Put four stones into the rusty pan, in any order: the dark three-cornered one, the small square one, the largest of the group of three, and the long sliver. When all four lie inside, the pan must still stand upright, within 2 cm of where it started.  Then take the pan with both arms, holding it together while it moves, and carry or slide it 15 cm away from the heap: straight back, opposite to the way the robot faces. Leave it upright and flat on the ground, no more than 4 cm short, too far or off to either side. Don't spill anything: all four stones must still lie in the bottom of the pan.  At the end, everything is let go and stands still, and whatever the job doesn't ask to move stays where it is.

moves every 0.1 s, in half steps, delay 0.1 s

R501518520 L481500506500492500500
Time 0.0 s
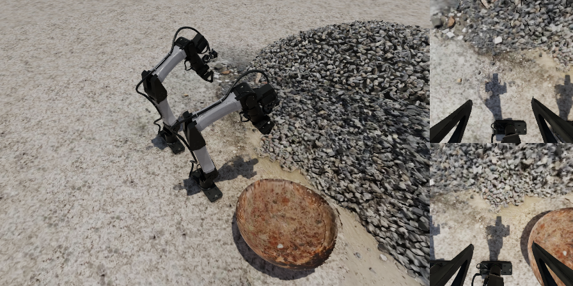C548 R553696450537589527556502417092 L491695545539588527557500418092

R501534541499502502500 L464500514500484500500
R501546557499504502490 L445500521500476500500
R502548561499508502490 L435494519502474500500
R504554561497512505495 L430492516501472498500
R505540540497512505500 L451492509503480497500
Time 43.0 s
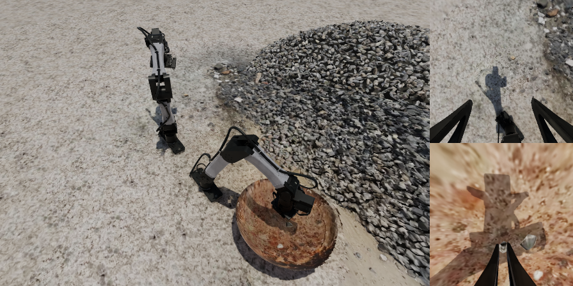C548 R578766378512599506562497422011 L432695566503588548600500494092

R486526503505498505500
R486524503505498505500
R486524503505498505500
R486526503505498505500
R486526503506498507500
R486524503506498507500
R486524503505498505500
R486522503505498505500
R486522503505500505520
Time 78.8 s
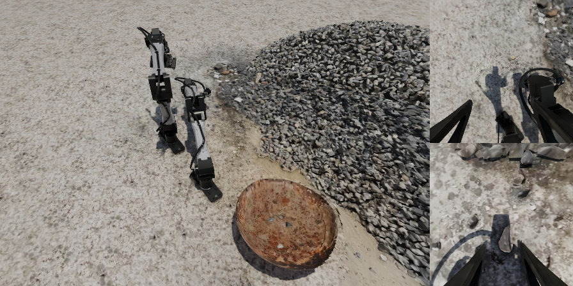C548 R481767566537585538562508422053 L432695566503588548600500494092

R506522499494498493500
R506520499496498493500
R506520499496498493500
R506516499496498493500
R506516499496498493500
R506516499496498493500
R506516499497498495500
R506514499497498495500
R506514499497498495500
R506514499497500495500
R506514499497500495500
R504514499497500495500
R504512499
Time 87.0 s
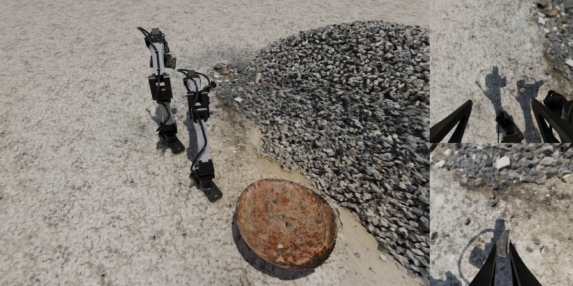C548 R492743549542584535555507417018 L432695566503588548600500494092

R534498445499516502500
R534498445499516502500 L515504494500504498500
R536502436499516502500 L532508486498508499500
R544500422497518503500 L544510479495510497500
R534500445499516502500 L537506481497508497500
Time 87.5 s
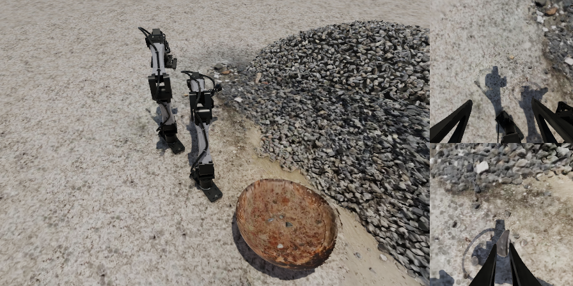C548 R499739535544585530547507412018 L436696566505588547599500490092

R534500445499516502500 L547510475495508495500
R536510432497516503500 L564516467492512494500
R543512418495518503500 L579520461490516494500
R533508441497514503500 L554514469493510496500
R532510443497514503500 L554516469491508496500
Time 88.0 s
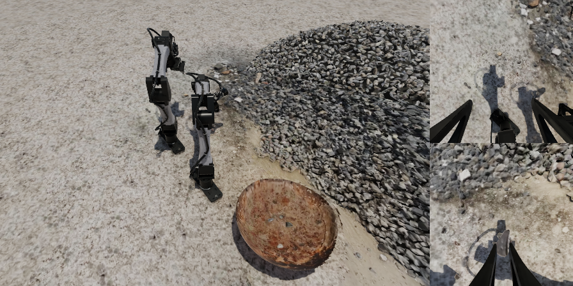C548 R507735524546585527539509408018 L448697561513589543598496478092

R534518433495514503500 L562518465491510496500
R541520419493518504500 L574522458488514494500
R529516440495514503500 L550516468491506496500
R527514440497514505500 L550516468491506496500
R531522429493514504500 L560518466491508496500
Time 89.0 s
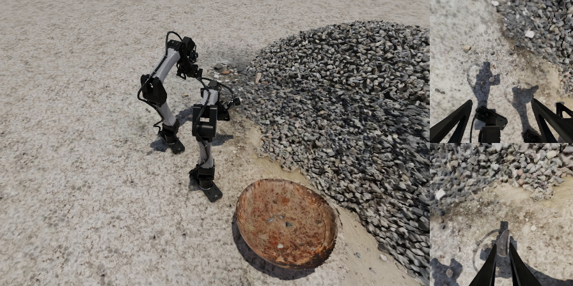C548 R520732501549585520523510403018 L473702549526592530591487460092

R522522437491510506500 L551518472493508497500
R520522438489508507500 L550518470491508498500
R525528431490508509500 L557522464491510496500
R534528416488510509500 L572526455489514496500
R520524438490506509500 L550524466489508498500
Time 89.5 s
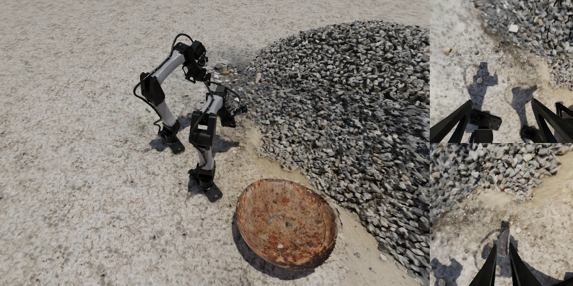C548 R529731485551585515510511401018 L488705541533592523584482449092

R519524440490504509500 L549524464489508498500
R521530431488506509500 L556524456489510496500
R529528419488510509500 L567526443487516495500
R517526441488504509500 L547524456487510497500
R517526441488504511500 L546524452487510497493
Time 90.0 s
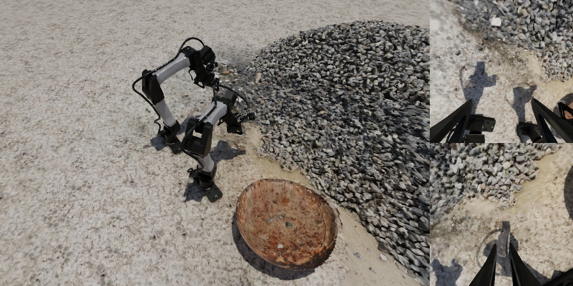C548 R536730473552585510501511401018 L499708533538591515578478441092

R520530434489504513500 L553524445487514497493
R527528422489508513500 L563528434487518497500
R514528445490502511500 L546526450487512499500
R514528445491500512500 L541524447487512499500
R518530438491502514500 L545524438487514497500
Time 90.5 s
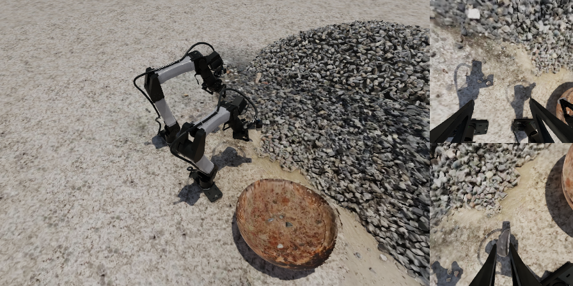C548 R543729460551586505493509401018 L508710524542591507571473435086

R526526428491506512500 L552528424485518497500
R513528452493500512500 L536526442488512501500
R514530454493500514500 L533524441488510501492
R520528446495502513500 L538524436487512499492
R530526434495504513500 L545528422487518497500
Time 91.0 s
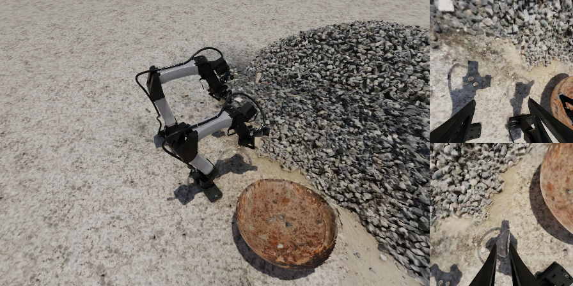C548 R550729446550587497483507402018 L518713512546589498561467428078

R519524457496498511500 L531528439488512501500
R517526459499498513500 L529526438488512501495
R524524453501500512500 L534526433488514501495
R531524437500504510500 L541528419485518499500
R522524462500498510500 L526528436488514503500
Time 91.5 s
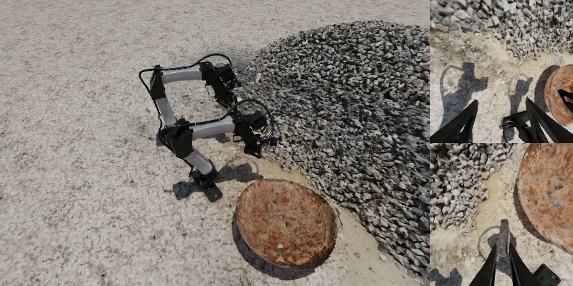C548 R556729431548587491473505404018 L526716499549587488551461424073

R522526462501498512500 L526526436488514503495
R526528453501500512500 L531526429490516500495
R533526437502504510500 L538528417487520499500
R526520461502500508500 L524526437488514503500
R524520462504498507500 L524528437488514503495
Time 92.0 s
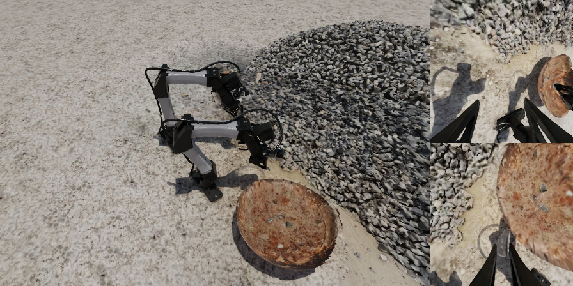C548 R559731419544589486466502406018 L533718487549585479542456421069

R528520452505502505500 L531526429490516500495
R532520435503506505500 L538528415487520499500
R527518457505500505500 L526522434490514502500
R525520457505500505500 L526516436490514500495
R525522447505502503500 L535510428489516496495
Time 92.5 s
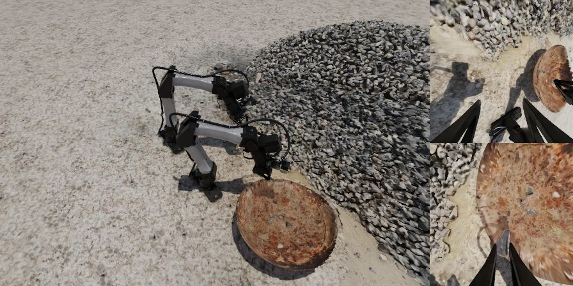C548 R562734406541590483459501409018 L539724475547583470533452419062

R528526434505506505500 L546510415488520494500
R522524454505500505500 L534504433489516496500
R522526454505500503500 L534502433489516496495
R522526446505502503500 L541498427488518493495
R523532431505506503500 L549500413488522491500
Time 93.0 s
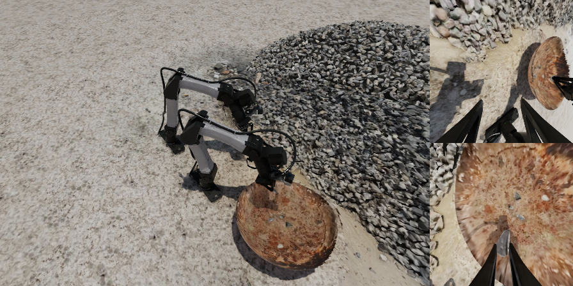C548 R564736392538590478452499413018 L547727462546580461523447418055

R520528452507502503500 L533504431491516496500
R520530452507502503500 L531506431491516496500
R522530446506504501500 L539504427490518494500
R524538429507506503500 L546508413488520493500
R518534453507502503500 L531508431491516496500
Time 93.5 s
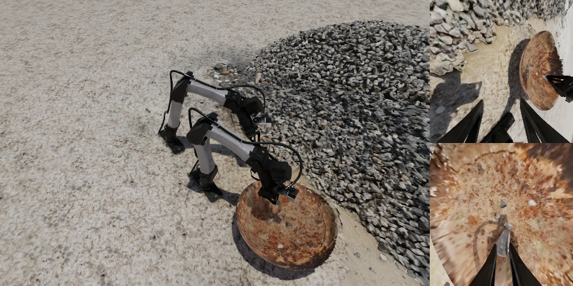C548 R566741377535590474444498417018 L555730449544576452512442419055

R521544456507500503500 L529512432491516496493
R522552454506500501500 L537512428490516494493
R521566442507504503500 L544518416490516494500
R514558462509502502500 L530520434493514497500
R516564474509500502500 L528524436494512499500
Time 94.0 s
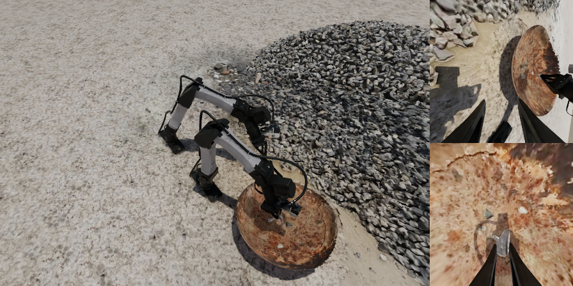C548 R567749366532591472440497420018 L562735437541574446504439421049

R519566477506498499500 L533522437493510497500
R514580480509498502500 L534524435493510496500
R502584489512496506500 L525528439494508499500
R495576503514496507500 L516518455496506499500
R492572510514496507500 L516512461496504499500
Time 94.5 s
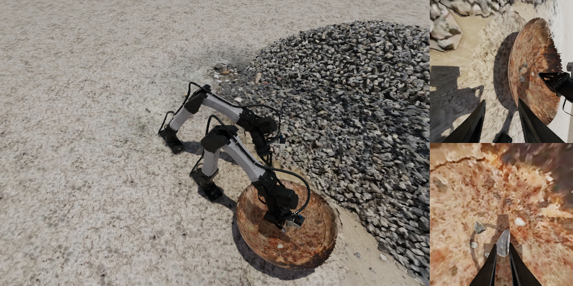C548 R571754359535589469438497421018 L567741430539573443501438421049

R493568514512496507500 L515510466
R493568514512496507500 L515510466
R489566515514496507500 L511514467
R489564515512496507500 L511512469
R489562515512496507500 L512510471
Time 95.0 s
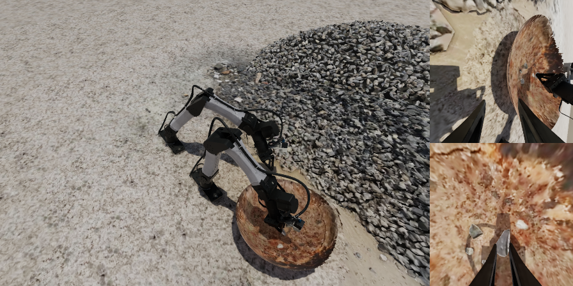C548 R572759358535589469438497421018 L569744426539572442500438422049

R490564517512496507500 L512510473
R489562515514496507500 L512512473
R488558517514496507500 L511508477
R488552517512496507500 L508506480
R490548519512496506500 L507502484
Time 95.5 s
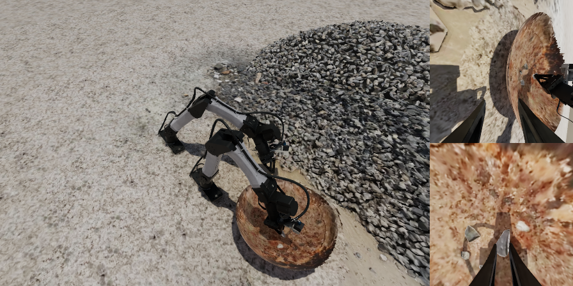C548 R572761357534589470439497421018 L570746424538572442500437422049

R490548519512496506500 L507500484
R488548519512496506500 L507500484
R488548519512496507500 L505500485
R488548521514496507500 L505502485
R490546519513496505500 L505502485
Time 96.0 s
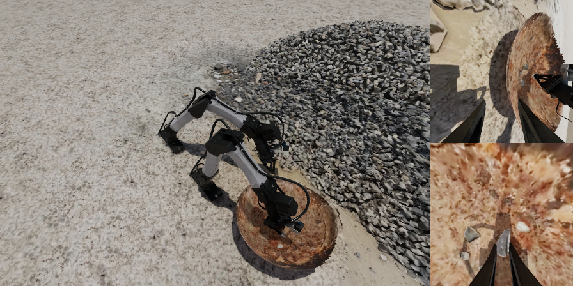C548 R572761357534589470439497421018 L570746424538572442500437422049

R490546519513496505500 L505502485
R488546519512496507500 L505502485
R488546519512496507500 L505502485
R490546519512496507500 L503502487
R488546519512496507500 L503502493
R490546519512496507500
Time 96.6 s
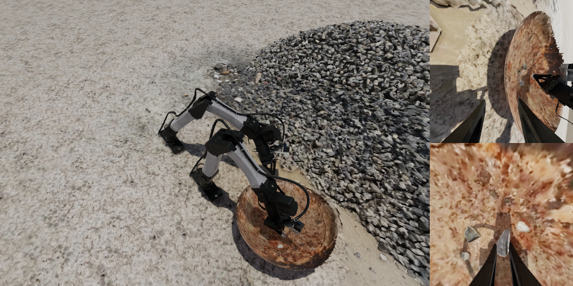C548 R572761357535589470439497421018 L570746422538571441499437423049

R490546519512496507500
R490546519512496506500
R490544519512496506500
R488544519512496507500
R488546519512496507500
R490544519512496506500
R488544519512496507500
R488544519512496507500
R490544519512496506500
R488544519512496506500
R488546519512496507500
R488554519512496507500
R490562519512498506500
R488562519512498507520
R485558522514498509520
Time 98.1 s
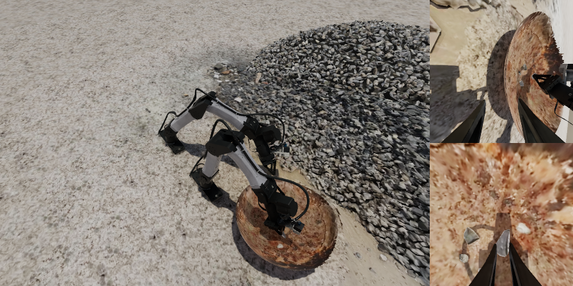C548 R572763357535588469439497421022 L571746422539571441499437422049

R487550522514498507511
R487548522514496507500
R487548522514498507500
R487548522512498507500
R493518516511496504500
